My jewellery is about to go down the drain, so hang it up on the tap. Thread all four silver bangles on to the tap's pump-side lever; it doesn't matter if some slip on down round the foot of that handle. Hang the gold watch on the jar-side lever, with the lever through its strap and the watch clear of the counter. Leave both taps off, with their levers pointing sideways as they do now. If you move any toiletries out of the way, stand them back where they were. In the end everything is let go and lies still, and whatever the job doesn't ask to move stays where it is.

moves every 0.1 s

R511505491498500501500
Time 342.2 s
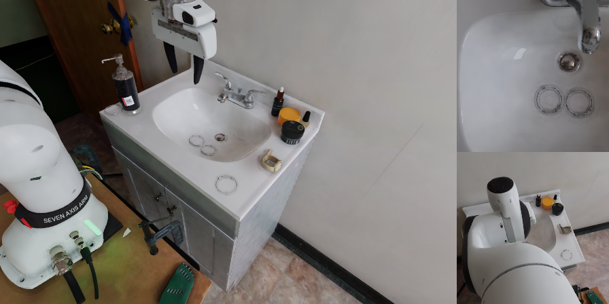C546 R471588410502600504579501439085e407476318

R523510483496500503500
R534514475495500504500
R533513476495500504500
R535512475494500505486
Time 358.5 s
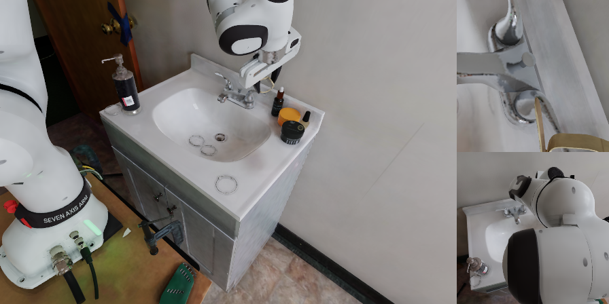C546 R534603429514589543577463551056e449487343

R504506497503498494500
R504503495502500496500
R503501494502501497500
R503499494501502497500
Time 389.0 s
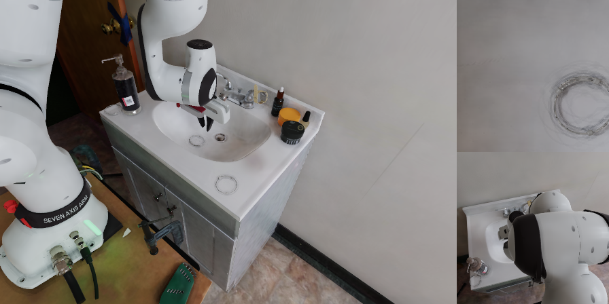C546 R484647423502599516418493556022e459496351

R499498498
R500498498
R500498498
R498509492496499502500
R496518486493499505500
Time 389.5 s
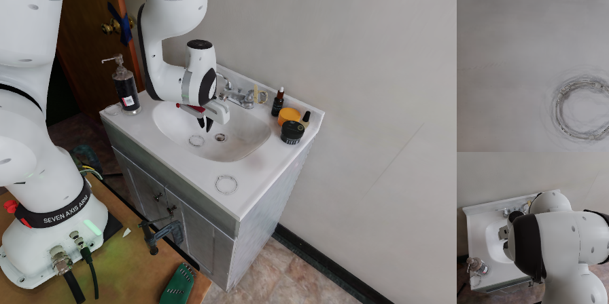C546 R483648421502599513418494556022e459497351

R496521486492499506500
R496525490494499506500
R497526494495499506500
R497526497496500505500
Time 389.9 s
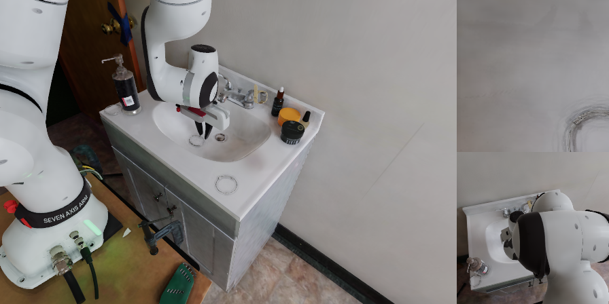C546 R482652416497600505417495556022e461498351

R497524499497500505500
R498521501498500504500
R499519501498500503500
R500517501498500503500
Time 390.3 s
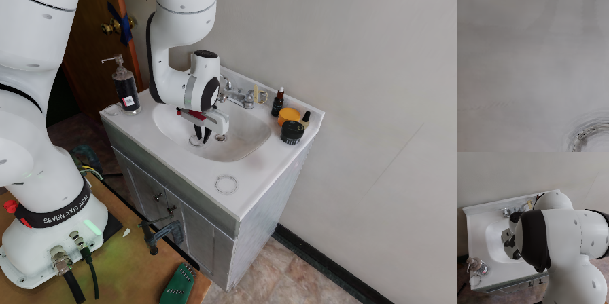C546 R481656415494600502417494556022e464501352

R501514502
R502513503
R502512503
R501511503
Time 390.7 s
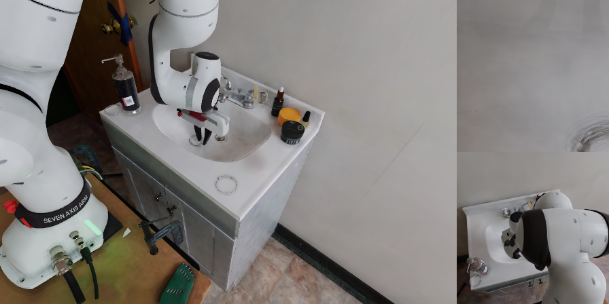C546 R481658415493600501417494556022e465502353

R501511503
R501511503
R502511503
R502511503
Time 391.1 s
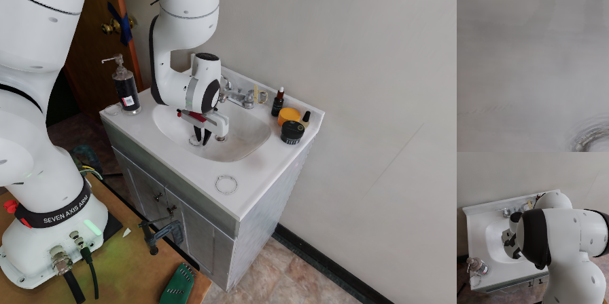C546 R481658415493600501417494556022e465503353

R502511502
R502511502
R502511502
R502510503
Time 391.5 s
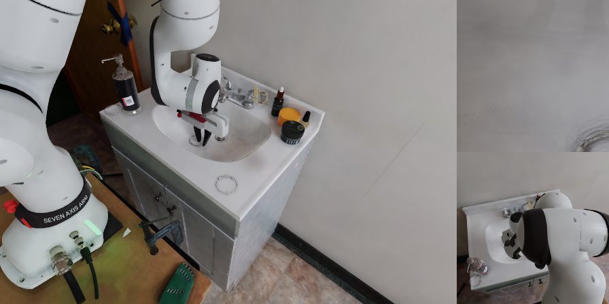C546 R480659414492600501418493556022e466503353

R502510503
R503509504
R503509503
R502509504
R501507503
R500504504
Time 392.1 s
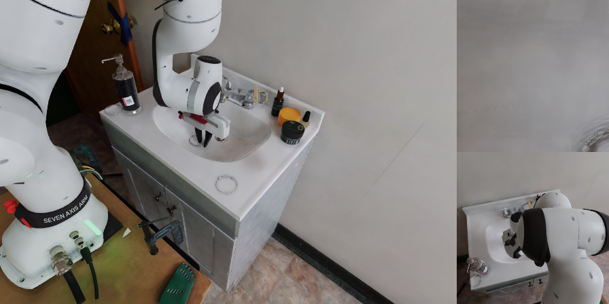C546 R481661415492600501418493556022e466504354

R499503502
R499503501
R499502500
R499502499
R498502499
R498502499
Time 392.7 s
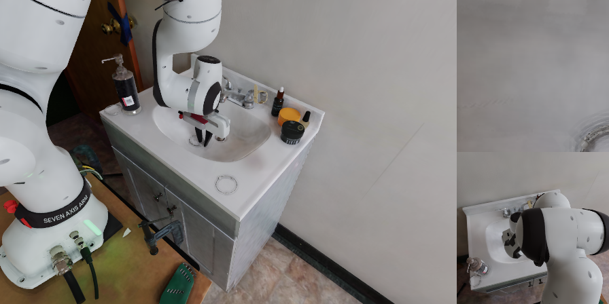C546 R481661416493600501417493556022e466505354

R498502499
R498502499
R498502498
R498502498
R499501499500501500478
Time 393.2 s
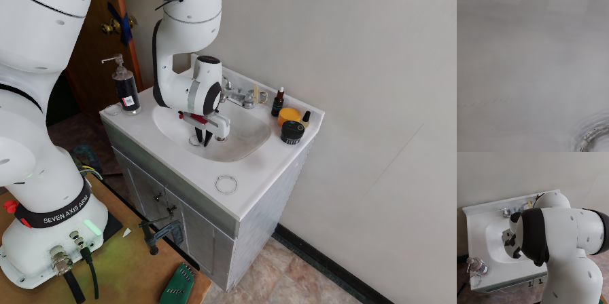C546 R482661416493600501417493555016e466505354

R500500499500501500478
R500497499500501500491
R500494499
R498480497
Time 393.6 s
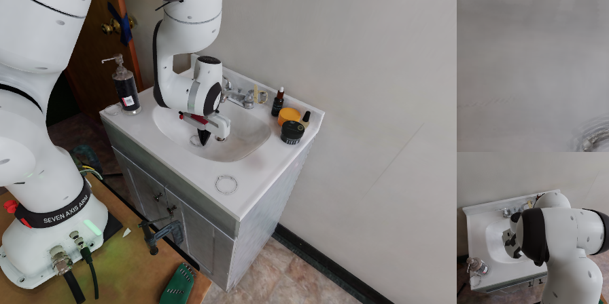C546 R482661416493600501417493556003e467505354

R496467494
R494454491
R493443486
R495450483
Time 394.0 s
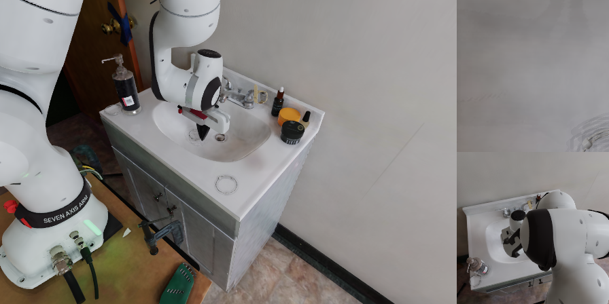C546 R481654417492600505418490556003e465501350

R496462482497499499498
R496474483496499499498
R496483486497500500498
R497486488497500500498
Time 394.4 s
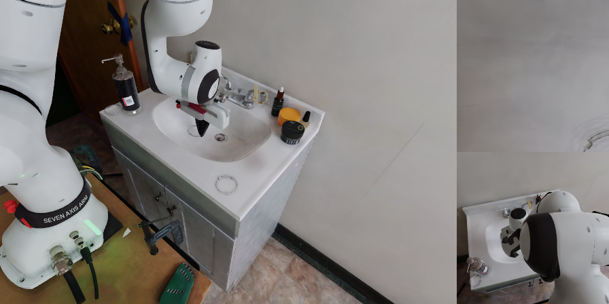C546 R480649415492600504417491556003e462496347

R498487489
R499487491
R501488494
R501492497
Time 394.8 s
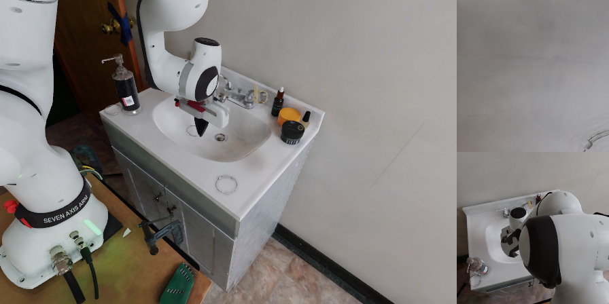C546 R480646413492600502417492556003e460494345

R501496499
hold
R500502501
R500503502
